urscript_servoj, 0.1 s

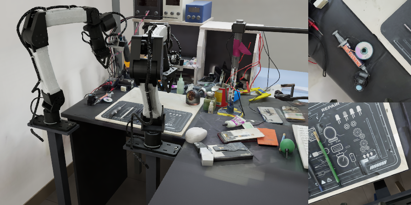R joints 13 59 61 -82 8 33, 169 -214 169, 19 -10 -98, -35 -93 2, 28. L joints -23 81 81 -74 -4 22, 271 127 202, 28 -5 -96, -68 -72 -16, 42. Camera -904 -612 619, 84 35 -41, 39 -92 0
servoj([0.2334, 1.0333, 1.0570, -1.4284, 0.1366, 0.5829]) # right
rq_move(179) # right
servoj([-0.3981, 1.4109, 1.4127, -1.2886, -0.0628, 0.3814]) # left
rq_move(140) # left

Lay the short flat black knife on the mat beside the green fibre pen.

servoj([0.0515, 0.9513, 1.1328, -1.4841, 0.1760, 0.4474]) # right
rq_move(176) # right
servoj([-0.4626, 1.4940, 1.4466, -1.2618, -0.0840, 0.4839]) # left
